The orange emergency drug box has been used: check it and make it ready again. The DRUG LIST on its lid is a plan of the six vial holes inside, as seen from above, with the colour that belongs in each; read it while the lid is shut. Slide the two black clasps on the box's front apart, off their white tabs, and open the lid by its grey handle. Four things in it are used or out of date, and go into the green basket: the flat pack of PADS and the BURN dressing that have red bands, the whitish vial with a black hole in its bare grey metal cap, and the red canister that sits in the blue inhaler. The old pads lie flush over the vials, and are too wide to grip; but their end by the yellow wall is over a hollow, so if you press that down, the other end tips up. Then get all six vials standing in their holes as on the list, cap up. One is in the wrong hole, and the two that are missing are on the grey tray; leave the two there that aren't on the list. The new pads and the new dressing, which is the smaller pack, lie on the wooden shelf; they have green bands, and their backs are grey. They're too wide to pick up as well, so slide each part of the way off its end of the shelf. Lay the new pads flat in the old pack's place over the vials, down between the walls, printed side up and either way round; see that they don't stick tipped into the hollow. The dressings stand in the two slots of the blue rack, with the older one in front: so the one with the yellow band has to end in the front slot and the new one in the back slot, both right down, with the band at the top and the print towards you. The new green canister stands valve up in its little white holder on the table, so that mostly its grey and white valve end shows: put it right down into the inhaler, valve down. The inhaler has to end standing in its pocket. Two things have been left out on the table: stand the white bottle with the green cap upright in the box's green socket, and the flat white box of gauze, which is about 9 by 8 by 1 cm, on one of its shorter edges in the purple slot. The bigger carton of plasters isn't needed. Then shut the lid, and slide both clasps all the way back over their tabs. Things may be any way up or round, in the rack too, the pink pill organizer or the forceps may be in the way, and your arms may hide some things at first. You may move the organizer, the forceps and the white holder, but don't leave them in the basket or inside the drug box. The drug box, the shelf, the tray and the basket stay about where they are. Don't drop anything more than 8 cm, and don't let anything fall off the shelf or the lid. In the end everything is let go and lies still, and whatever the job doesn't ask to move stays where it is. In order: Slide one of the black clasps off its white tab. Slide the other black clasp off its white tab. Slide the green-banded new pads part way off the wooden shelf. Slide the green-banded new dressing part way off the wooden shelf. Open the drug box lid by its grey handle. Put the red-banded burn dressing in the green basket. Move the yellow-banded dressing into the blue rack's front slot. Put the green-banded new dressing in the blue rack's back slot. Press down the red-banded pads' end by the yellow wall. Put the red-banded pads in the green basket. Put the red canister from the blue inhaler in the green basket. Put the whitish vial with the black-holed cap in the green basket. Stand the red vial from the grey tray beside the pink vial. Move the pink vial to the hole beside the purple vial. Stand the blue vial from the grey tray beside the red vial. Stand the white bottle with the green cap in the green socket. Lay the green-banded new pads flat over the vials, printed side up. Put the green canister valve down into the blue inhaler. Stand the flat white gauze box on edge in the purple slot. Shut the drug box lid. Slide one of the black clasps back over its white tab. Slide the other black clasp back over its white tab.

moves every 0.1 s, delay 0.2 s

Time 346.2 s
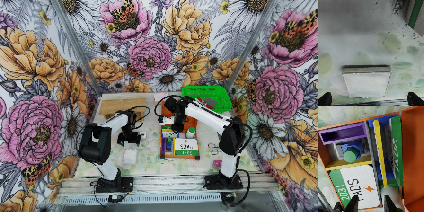C550 R530682357494600501526501597033 L455707340504597476600496498094

R534474504505518507500
R535474505506520508500
R529479501505516507500
R532477504506518507500
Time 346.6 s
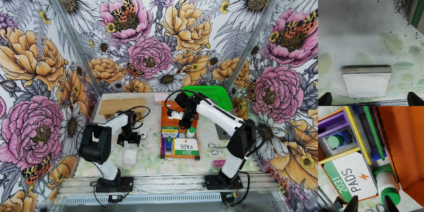C550 R540678360489599505542500591033 L455707340504597476600496498094

R533477503507519508500
R539478502508523509500
R544477501509525509500
R542477499510525509500
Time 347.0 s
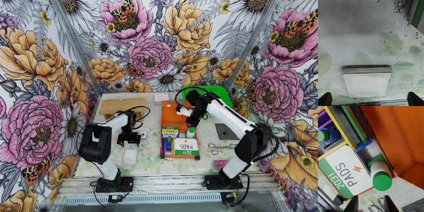C550 R551674362485598511559500581033 L455707340504597476600496498094

R540479497510524509500
R540482494510524508500
R541483492511524507500
R539483490511523506500
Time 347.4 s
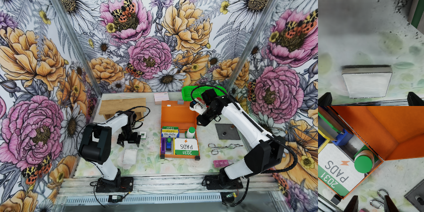C550 R565670362482596522577500563033 L455707340504597476600496498094

R535483489511521506500
R529485490510518505500
R523487491509514504500
R519489492508511503500
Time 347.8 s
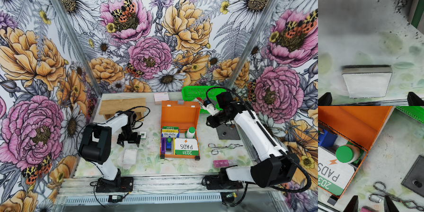C550 R577668359483593533589500545033 L455707340504597476600496498094

R516489493507510502500
R513490493506508502500
R511490494506507502500
R510491494506507502500
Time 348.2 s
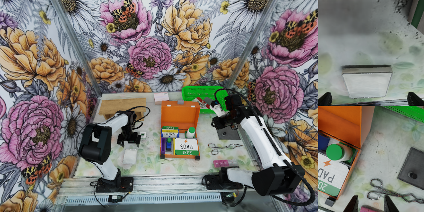C550 R582666357485591538593500537033 L455707340504597476600496498094

R510491494506506501500
R510490494506506501500
R509490495506506501500
R506492495505505501500
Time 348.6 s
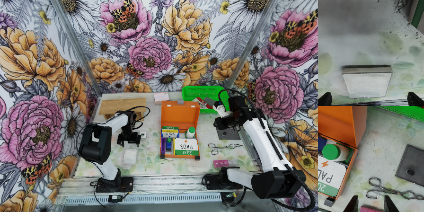C550 R585666356486590540595501532033 L455707340504597476600496498094

R503493496504503501500
R502493497504503500500
R502493497504503500500
R502493497504502500500
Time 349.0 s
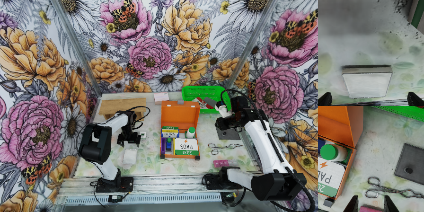C550 R586665356486590541595501530033 L455707340504597476600496498094

R502494498504502500500
R502496499
R502499500
hold
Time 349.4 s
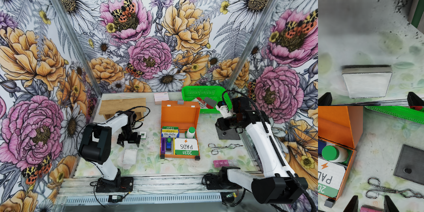C550 R586664355486588545596500529033 L455707340504597476600496498094

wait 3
L500503499499500500500
L500506497497500501500
L500507497496500501500
L500508497495500501500
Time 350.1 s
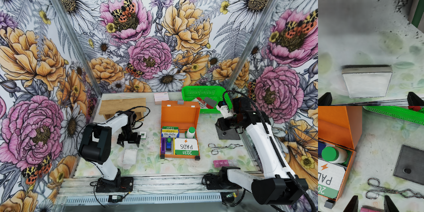C550 R586664355486588545596500528033 L455708340504597475600496498094

L501508496495500501500
L501507497496501501500
L501507497496501501500
L501508496496501501500
